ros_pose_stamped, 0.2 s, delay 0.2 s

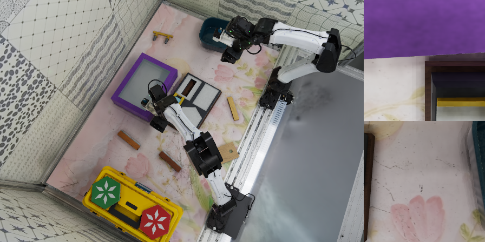R 272 -295 165, 42 0 -91, 0 -100 0, 67. L 401 78 57, 17 -1 -99, -9 -100 -1, 87. Camera 158 376 1189, 14 -28 -95, -89 -45 0
right_pose: {position: {x: 0.2717, y: -0.2955, z: 0.1652}, orientation: {x: -0.977, y: 0.001, z: -0.215, w: 0.002}}
right_gripper: {position: 0.0668}
left_pose: {position: {x: 0.4009, y: 0.0778, z: 0.0572}, orientation: {x: 0.995, y: -0.048, z: 0.085, w: 0.001}}
left_gripper: {position: 0.0868}

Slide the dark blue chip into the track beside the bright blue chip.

right_pose: {position: {x: 0.2717, y: -0.2955, z: 0.1653}, orientation: {x: -0.977, y: 0.001, z: -0.216, w: 0.002}}
right_gripper: {position: 0.0657}
left_pose: {position: {x: 0.4014, y: 0.0744, z: 0.0572}, orientation: {x: 0.995, y: -0.051, z: 0.085, w: 0.008}}
left_gripper: {position: 0.0878}
